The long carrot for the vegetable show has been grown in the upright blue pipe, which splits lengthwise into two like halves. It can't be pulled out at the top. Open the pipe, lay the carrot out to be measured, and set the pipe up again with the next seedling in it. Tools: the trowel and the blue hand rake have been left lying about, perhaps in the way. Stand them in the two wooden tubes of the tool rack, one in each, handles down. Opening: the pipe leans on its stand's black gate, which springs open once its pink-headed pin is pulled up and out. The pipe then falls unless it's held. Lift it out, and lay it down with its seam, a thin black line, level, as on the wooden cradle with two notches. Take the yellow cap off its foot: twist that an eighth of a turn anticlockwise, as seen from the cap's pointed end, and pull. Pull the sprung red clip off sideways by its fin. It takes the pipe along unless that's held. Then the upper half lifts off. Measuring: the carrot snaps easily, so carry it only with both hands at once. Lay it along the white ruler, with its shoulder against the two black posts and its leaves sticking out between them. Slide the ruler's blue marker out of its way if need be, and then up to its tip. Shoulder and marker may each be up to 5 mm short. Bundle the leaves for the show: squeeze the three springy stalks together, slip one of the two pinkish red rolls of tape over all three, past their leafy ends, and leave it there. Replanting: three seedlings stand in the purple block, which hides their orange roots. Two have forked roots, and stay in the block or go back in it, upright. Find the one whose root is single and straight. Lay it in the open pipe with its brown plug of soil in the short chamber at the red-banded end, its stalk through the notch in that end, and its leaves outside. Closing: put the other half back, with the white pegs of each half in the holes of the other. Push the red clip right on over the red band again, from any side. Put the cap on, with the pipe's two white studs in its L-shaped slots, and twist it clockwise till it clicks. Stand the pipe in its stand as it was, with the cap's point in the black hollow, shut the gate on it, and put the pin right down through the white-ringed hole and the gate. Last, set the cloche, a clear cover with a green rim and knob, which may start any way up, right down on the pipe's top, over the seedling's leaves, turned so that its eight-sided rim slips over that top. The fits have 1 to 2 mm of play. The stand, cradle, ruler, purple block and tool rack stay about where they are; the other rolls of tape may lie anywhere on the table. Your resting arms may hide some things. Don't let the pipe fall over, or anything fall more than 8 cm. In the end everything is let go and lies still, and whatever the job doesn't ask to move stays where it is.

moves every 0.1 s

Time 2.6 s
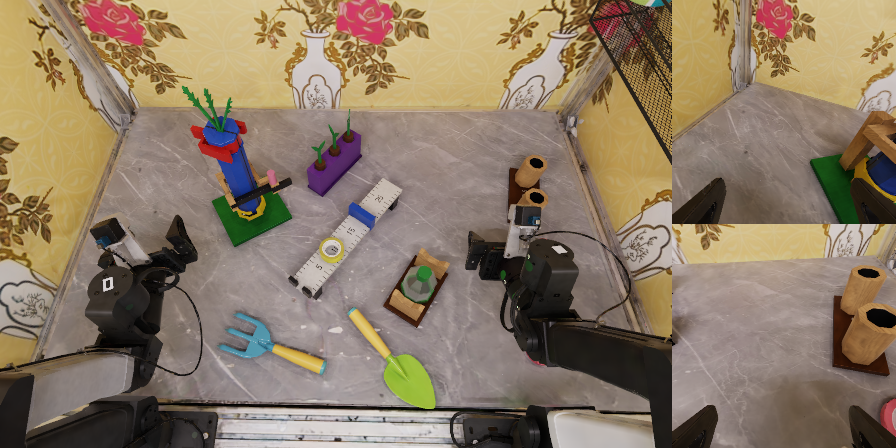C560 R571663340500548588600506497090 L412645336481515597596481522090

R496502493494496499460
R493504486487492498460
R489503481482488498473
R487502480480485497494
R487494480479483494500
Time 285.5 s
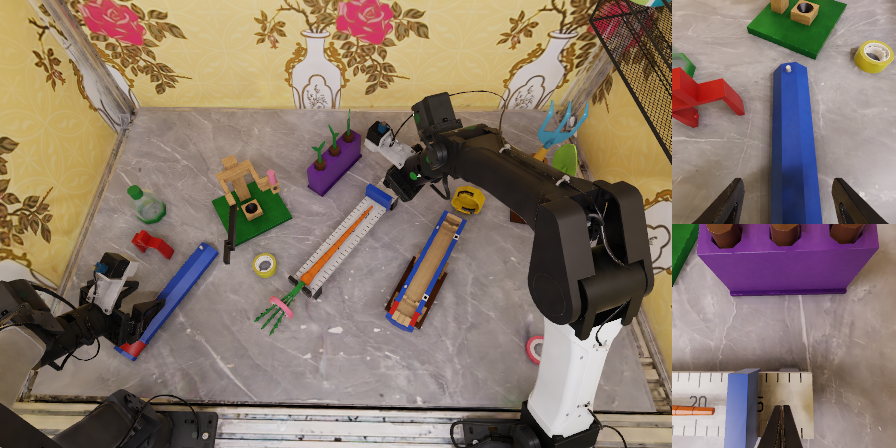C560 R520662368457585530564505576000 L408664312538566565586500449063

R495506491 L499500506506498507500
R493506488498498499500 L502500505505498505500
R492506486498497499500 L503500503504498504500
R492505485498497499500 L504501501503498502500
R492503486498497499500 L501500502502498502500
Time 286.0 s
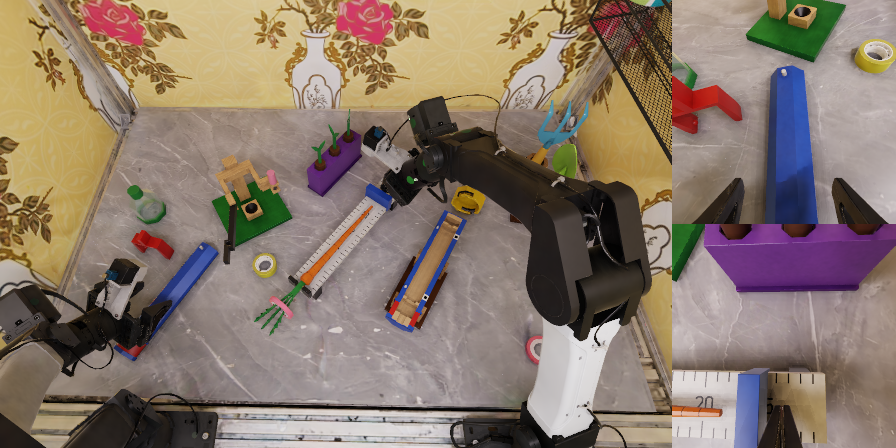C560 R519663366457586528563506577000 L410664312535564569586506450063

R492501486499497499500 L499499503
R493500488 L499499503
R493499487 L499499502
R492497487500497499500 L499499502
R493497487 L499499502
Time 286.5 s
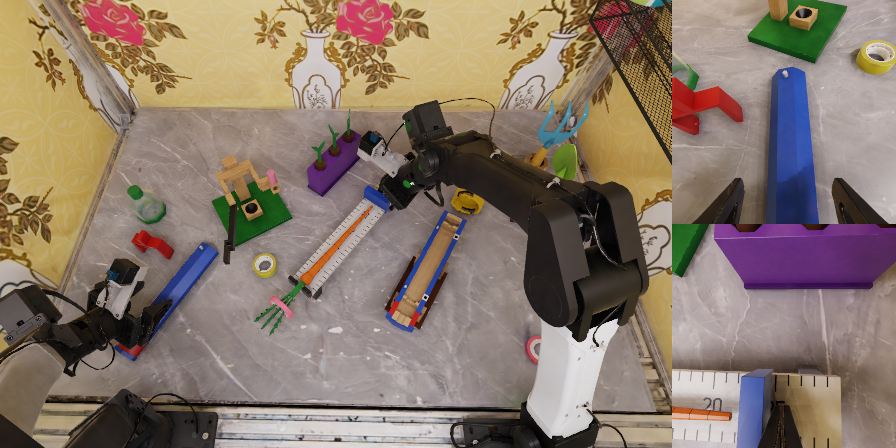C560 R517665364457587526562507578000 L410664312535563569586507450063

R494496489 L499499502
R496494491 L498499502
R497494492 L498499501
R498494492 L498499501
R498494492 L498499501
R497493493 L499499501
R497493493 L498499501
R497493493 L499500501
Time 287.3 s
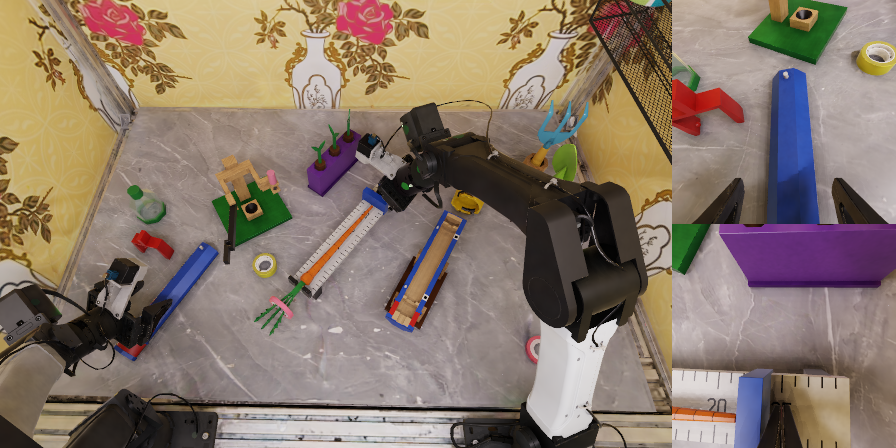C560 R517665363457587525561507579000 L410664312535563570586507450063

R497493493 L499500501
R497493493
R497493493
R498492494
R499492496
R500494499
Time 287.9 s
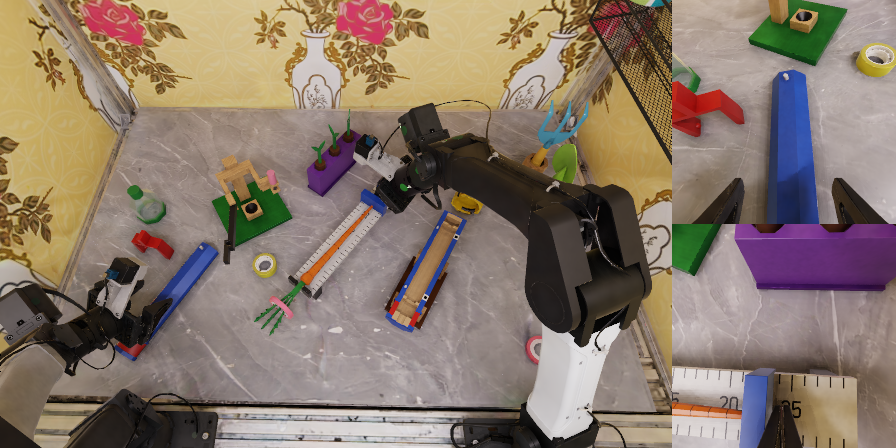C560 R515664362457587525560507579000 L410664312535563570586507450063

R502498499 L498501500
R502499499 L498502500
R502499499 L499502500
R502499499
R502499499
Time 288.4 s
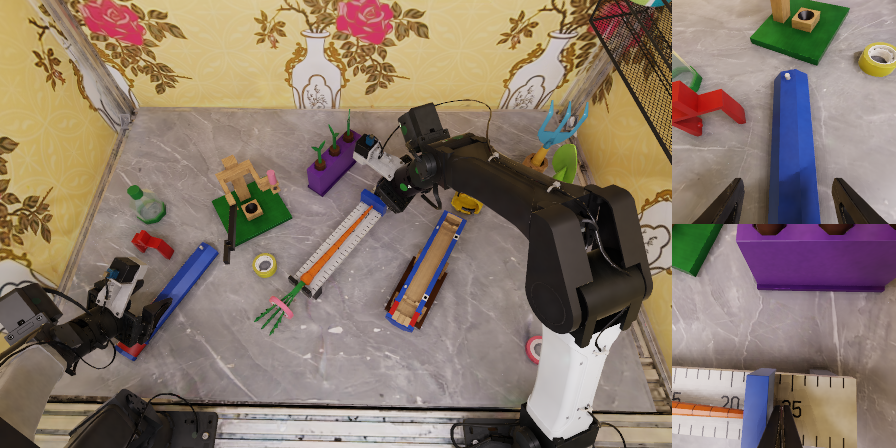C560 R515664362457586526560507580000 L410664312534563570587508451063

R502499499
R502499499
R502499499
hold
hold
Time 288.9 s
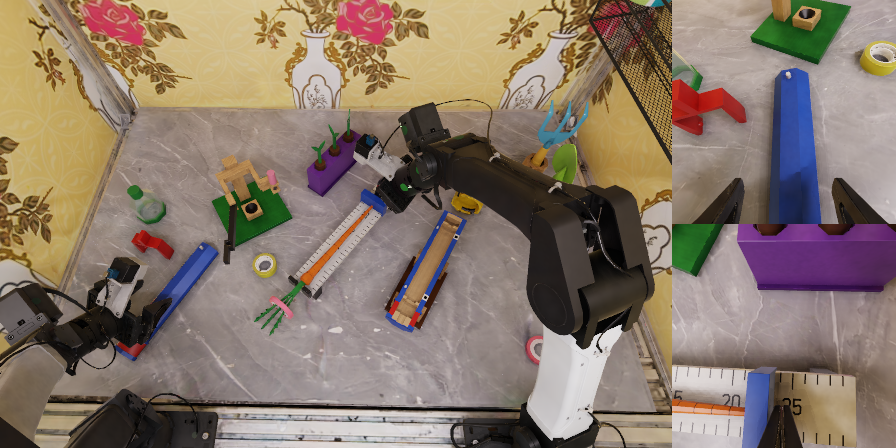C560 R515663362457586526560506579000 L410664312533563570587508451063

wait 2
R500501499 L500507500496500496500
R499500498 L501513499493501493500
R498500498 L500516500491501491500
R498500497499499500500 L498512502492501493500
R497500498 L496503506496500496500
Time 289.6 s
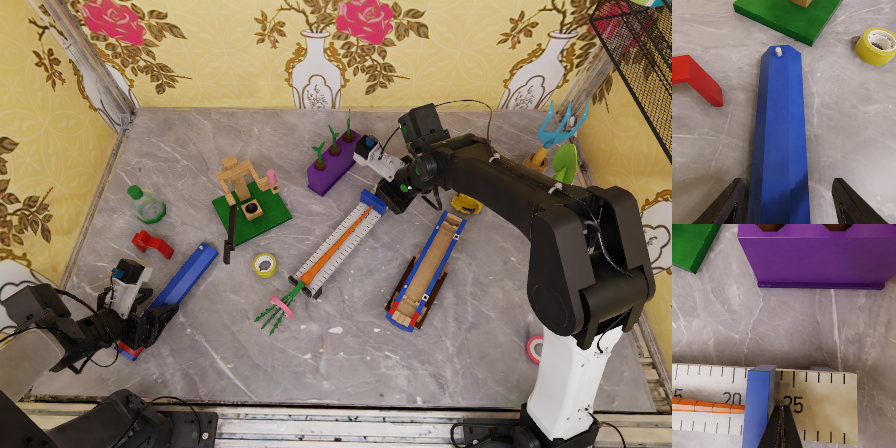C560 R516663361458587526560506579000 L411671311540568562587493451063

R498500498 L496501506498500498500
R497500499 L497503504497501497500
R497500499 L496503504497500497500
R498500499 L496504504497500497500
R497499499 L496504504497500497500
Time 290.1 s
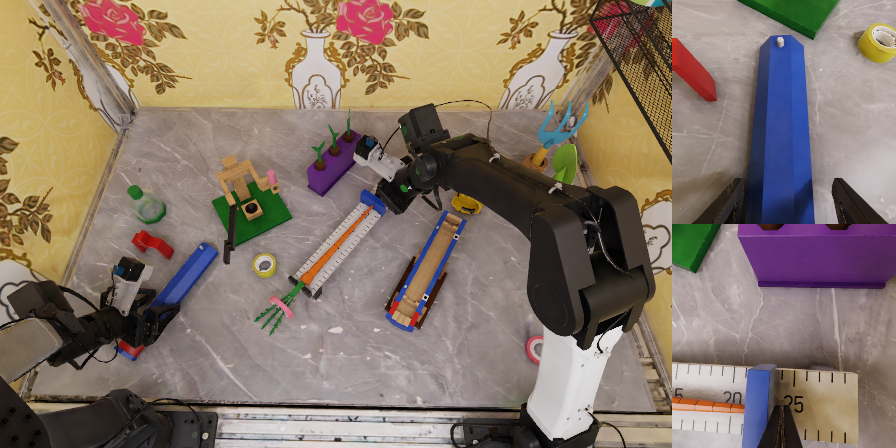C560 R516664361458587525560506579000 L411674311544569558586486451063

R497500499 L496504503497500497500
R497500499 L496501504
R497500499 L496498504
R498500499 L496497504
R498500499 L496497504
R497500499 L496497504
R497500499 L496497504
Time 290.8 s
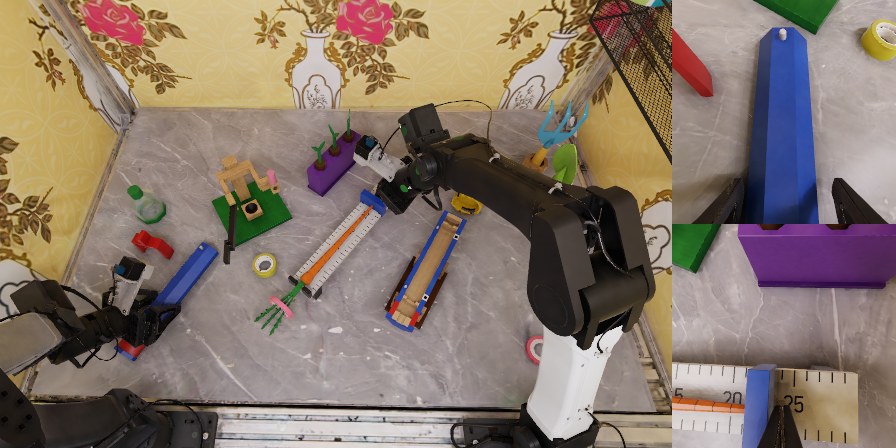C560 R516664361458587525560506579000 L410675312545569557586484452063

R497500499 L496497504
R497500499 L497497502
R497500499 L498498501
R498499499 L499498501
R498499500 L499498501
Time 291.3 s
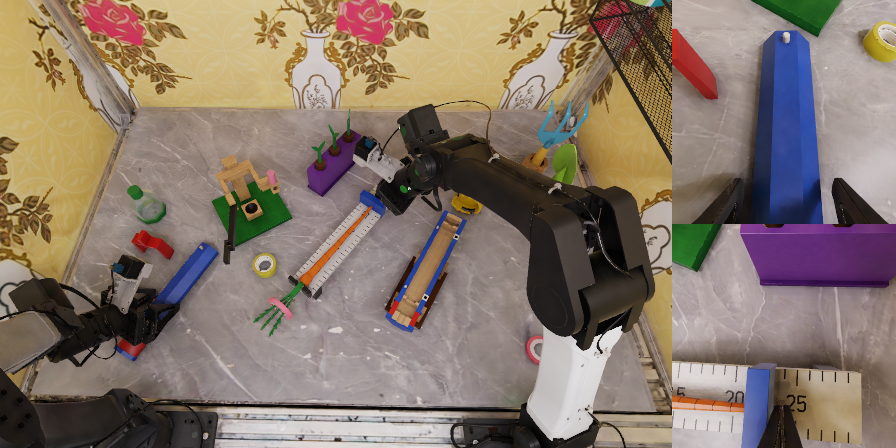C560 R516664360458587525560507580000 L410675312545569557586484452063

R498499501 L498498501
R498499501 L498498501
R498498502 L499498501
R498498502 L499498501
R498498502 L499498501
R498498502 L499498501
R498498502 L499498501
R498498502
R498499502
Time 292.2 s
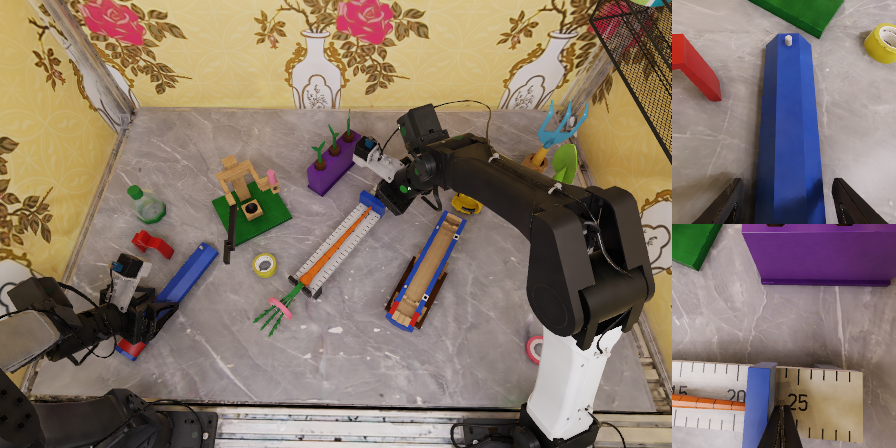C560 R515663360458587524560507580000 L410674313544569557586485452063

R498499502
hold
hold
hold
hold
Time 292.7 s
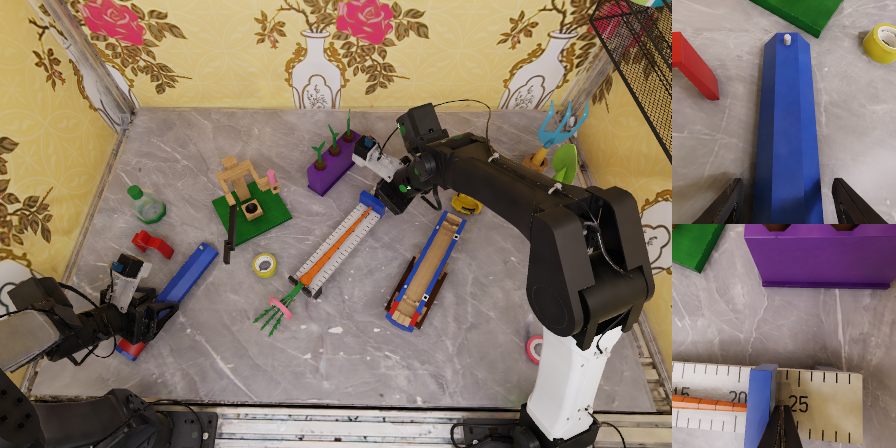C560 R515663360457587524560507580000 L410674312545569557586484452063

R498487507505500503500 L499500500500500500460
R496473513510500506500 L499500500500500500460
R489461518514500510500 L500500500500500500460
R483452522518501513500 L500500500500500500460
R485459519515502511500 L500500500500500500460
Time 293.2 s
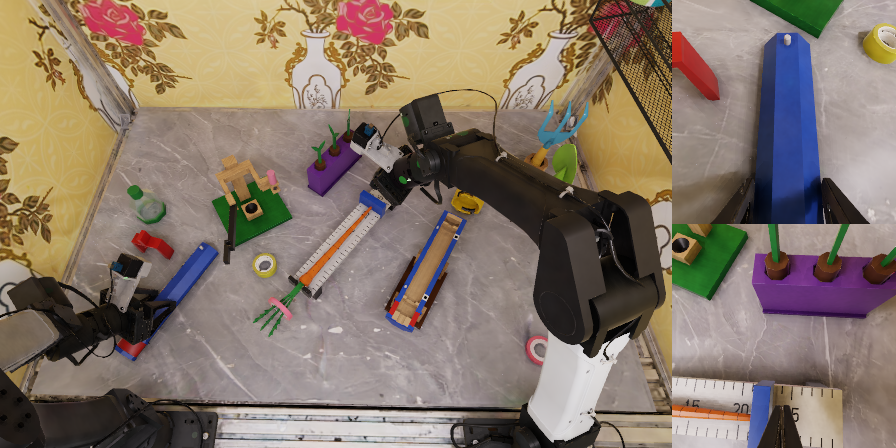C560 R513656364452582531559503581000 L410674312545569556586484452047

R478467521514504512500
R472476521513506513500
R475481519511506512500
R475487520511508512500
R480495520510509511500
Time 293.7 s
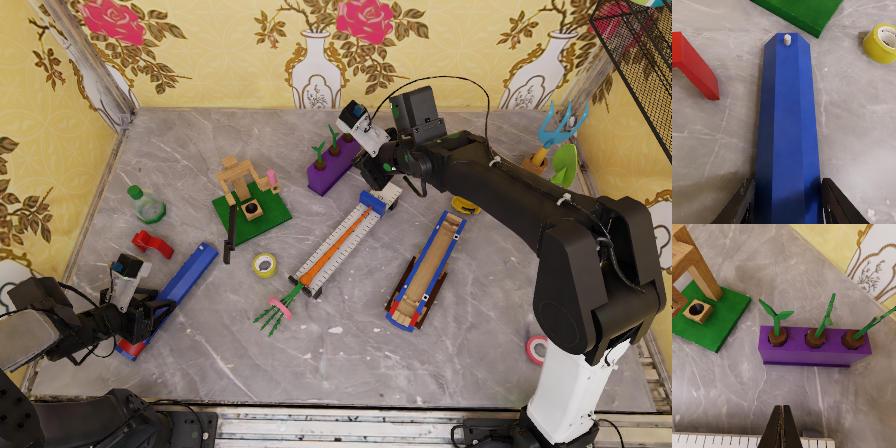C560 R503645370443569545561499579000 L410674312545569556586484452047

R483500519509509510500
R484505516507508509500
R487510514504507507500
R490515511502505506500
R492519509501505504500
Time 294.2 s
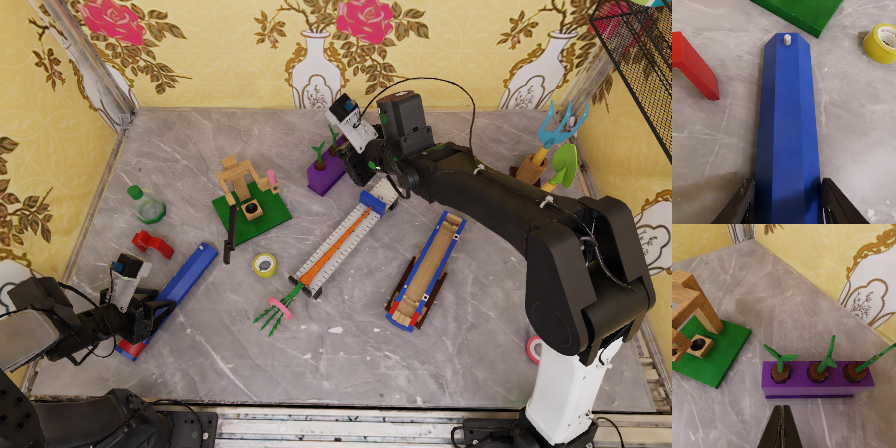C560 R495642374438557553565499576000 L410674312545569556586484452047

R494519507500504504500
R494519506500504504500
R494519506500504503500
R494519506500503503500
R497519505499503502500
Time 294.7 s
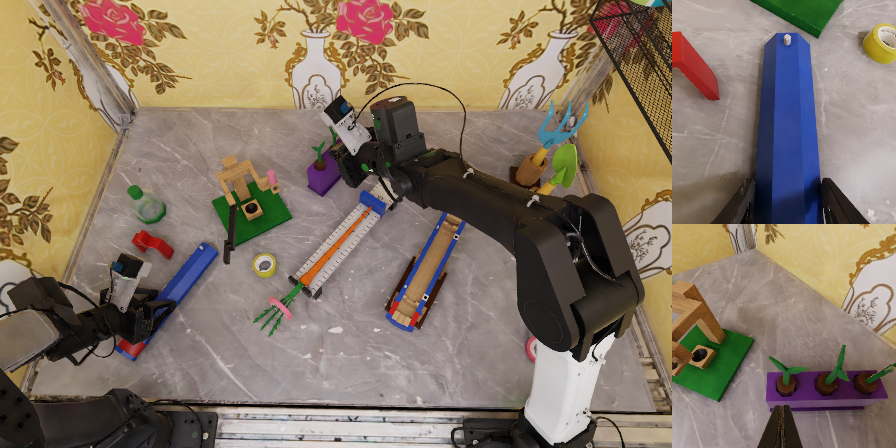C560 R491643375436554555565501576000 L410674312545569556586484452047

R500518505499503501500
R502517504499503500500
R502517504499503500500
R502518503499503500500
R502518503499503500500
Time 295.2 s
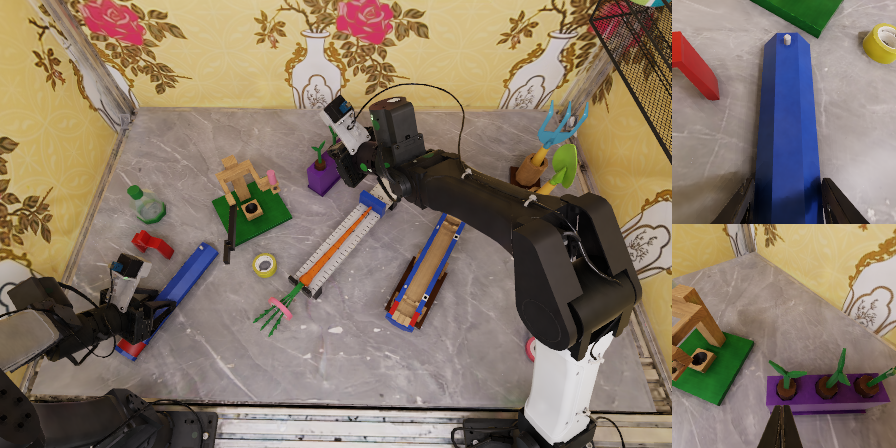C560 R491643375435553555566502575000 L410674312545569556586484452047

R503518503498503499500
R502518503498503499500
R502518503499503499500
R502517503499503499500
R503518503499503499500
R503518504499503499500
R504518504499503499500
R504518504498503499500
R504518504499503499500
R504518504499503499500
R504518504498503499500
R504518504499503499500
R504518504499503499500
R503518504499503499500
R504518504499503499500
R504518504499503499500
R504518504499503499500
R504518504498503499500
R504518504499503499500
R504516503498503499500
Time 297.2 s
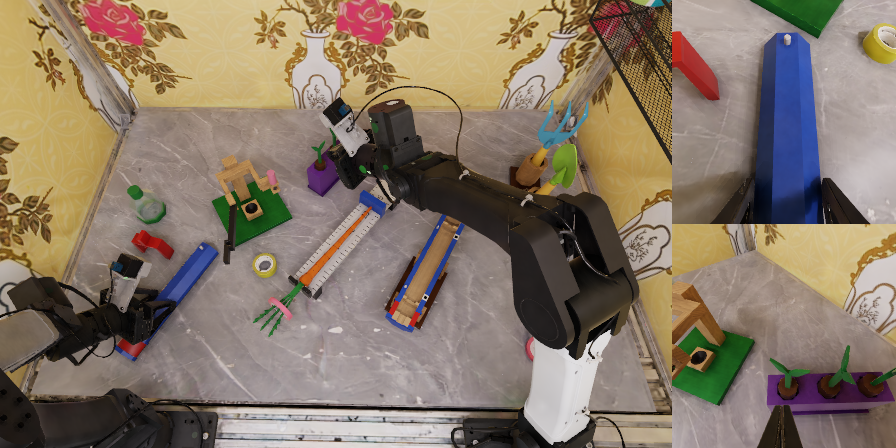C560 R491644375435553555566502575000 L410674312545569556586484452047

R503513503
R503511504
R503511503
R502514505499502499532
R501517506499502499532
R497522509498502499521
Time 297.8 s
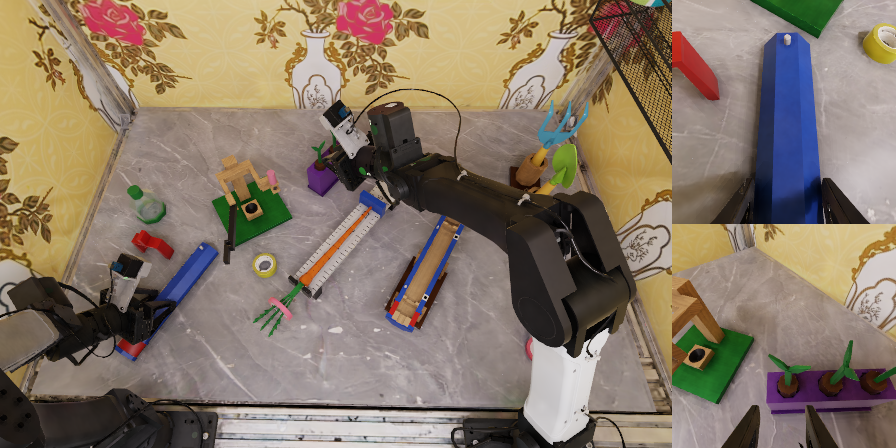C560 R491647375436554554566503575031 L410674312545569556586484452047

R495522512
R494517513
R492509513
R492503513503501501500
R491500513503501501500
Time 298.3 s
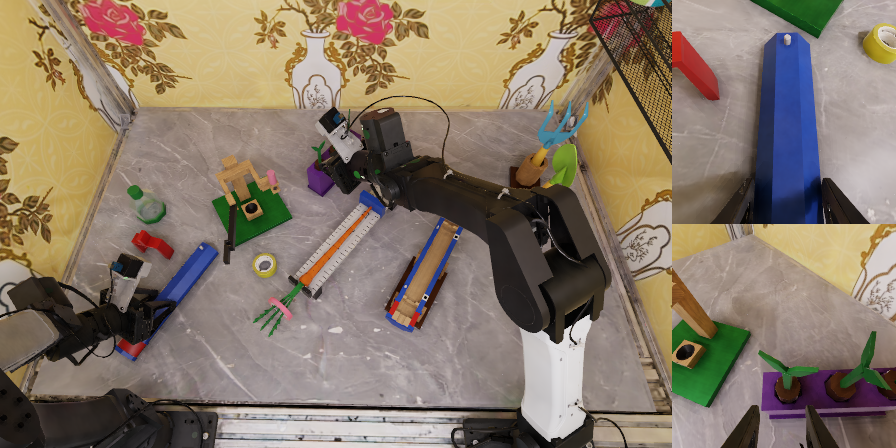C560 R489653377436556553566504575031 L410674312545569556586484452047

R492501513503501501500
R493503512
R493505511
R494505510
R496504508
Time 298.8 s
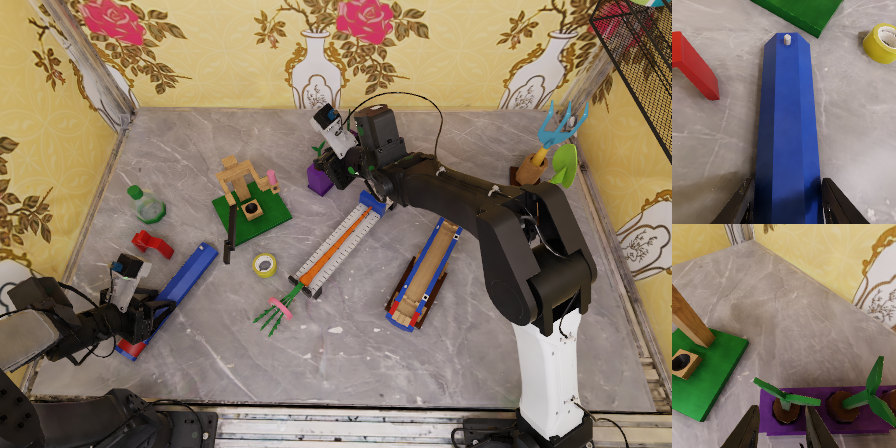C560 R486653380435555553565503576031 L410674312545569556586484452047

R498503507
R500504506
R500504506
R500505505
R500505505
R500505505
R500505505
R500505505
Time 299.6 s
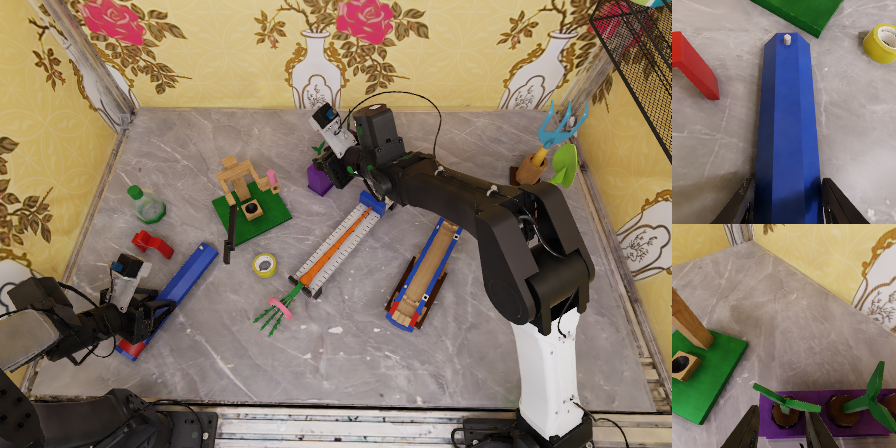C560 R486653380436555554566503575031 L410674312545569556586484452047

R500504505
R500501504
R500498503
R500496502
R499496502
R499496502
R499496502
R499496502
R499497502
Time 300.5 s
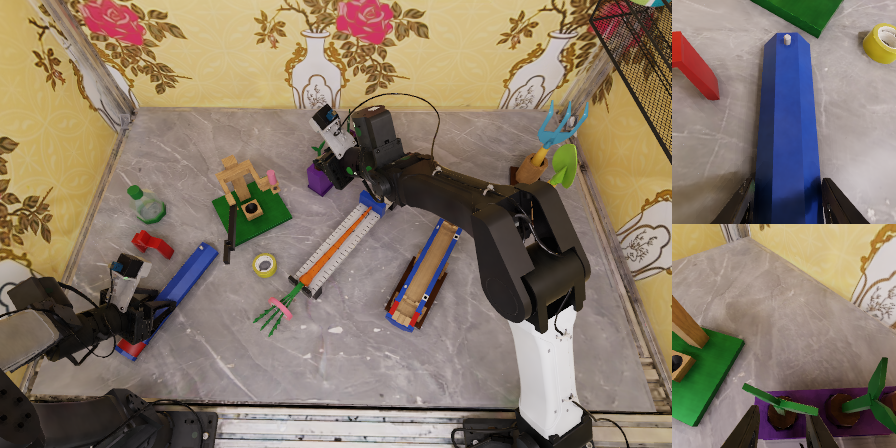C560 R486654381437555554566503575031 L410674312545569556586484452047

R499497502
R500498501
hold
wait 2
R500500500501499500495
R500500500501499500495
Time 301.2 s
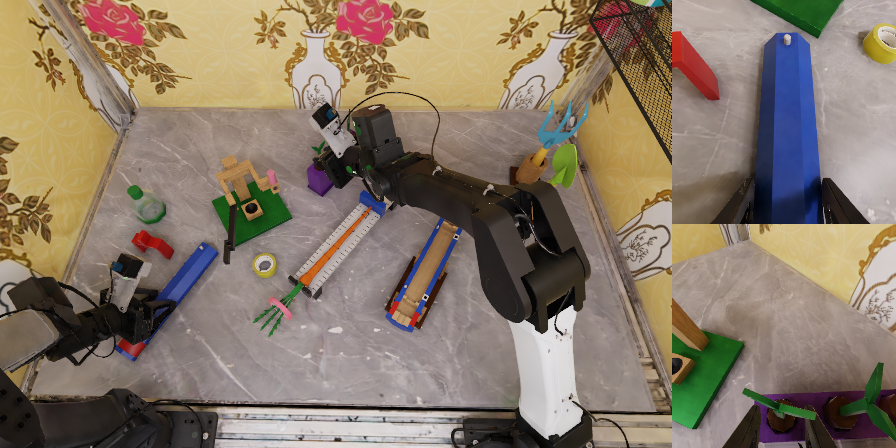C560 R486654381436555555566503575030 L410674312545569556586484452047

R500500500500499500494
R500501500500499500494
R501501500500500500494
R500501499500499500494
R500501499500499500494
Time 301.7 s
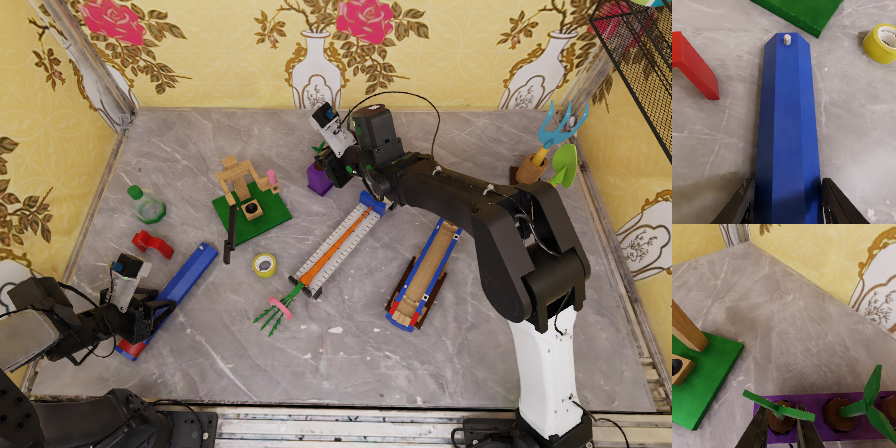C560 R485653382436554555566502575018 L410674312545569556586484452047

R501502499500500500494
R501502499500500500494
R501502499500499500495
R501503499499499500495
R501503499499500500495
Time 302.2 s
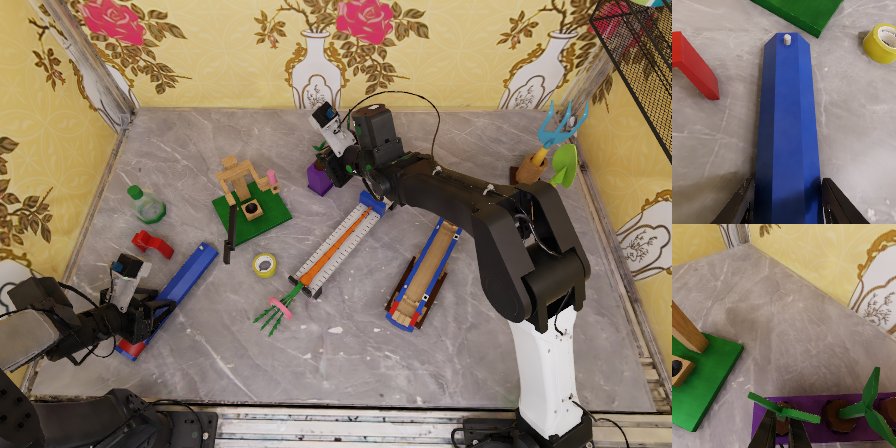C560 R485653382436554555566502575008 L410674312545569556586484452047

R501503499499499500495
R501503499499500499495
R502503499500500499495
R502503499500500499495
R502503499500500499507
R502503499
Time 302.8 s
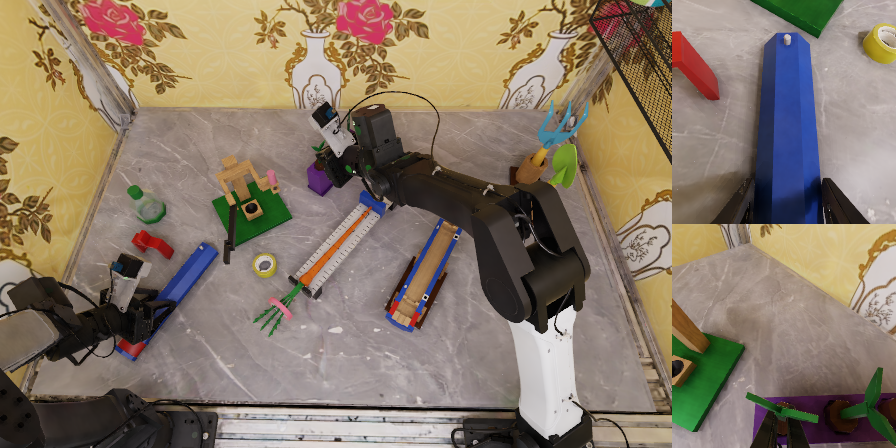C560 R485653382436554555566502575006 L410674312545569556586484452047

R502503499
R502503499
R502503499
R502503499
R502503499
R501503499
R501502499
R501502499
R501502499
R501502499
R501502499
R501502499
R501502499
R501502499
R501502499
R501502499
R501502499
R501502499
R501502499
R501502499
R501502499
R501502499
R501502499
R501502499
R501497499
R502492498500500501500
R502487498
R502482497502500502500
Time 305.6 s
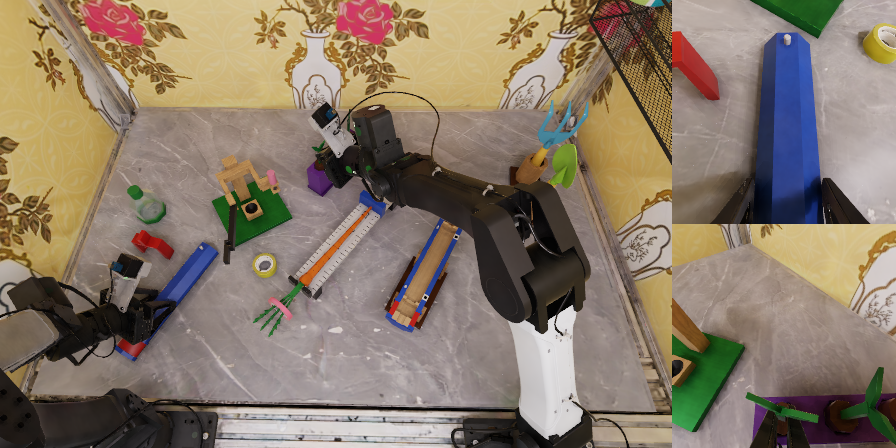C560 R485653382436553555566502575007 L410674312545569556586484452047

R503478497
R503473497503500502500
R502468498504500503500
R502464498505500504500
R501464499505500504500
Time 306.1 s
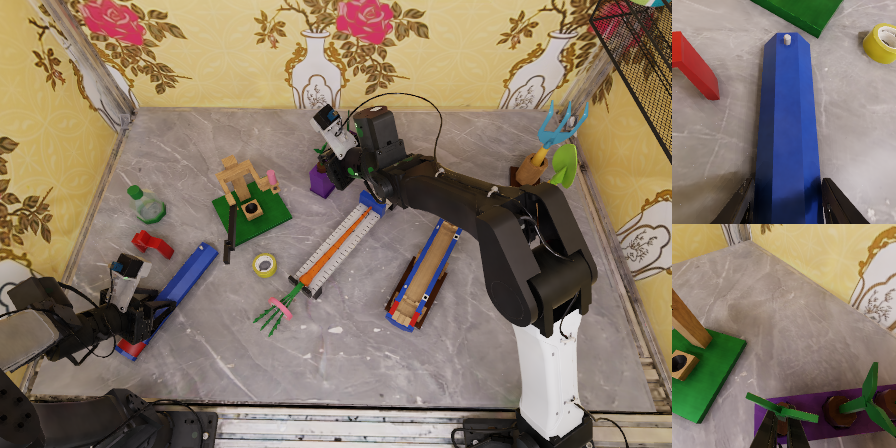C560 R486653380437554555566502575007 L410674312545569556586484452047

R499465501505500504500
R499467503506500504500
R498468503505500504500
R498468503505500504500
R498468503505500504500
R498468503506500504500
R498468503505500504500
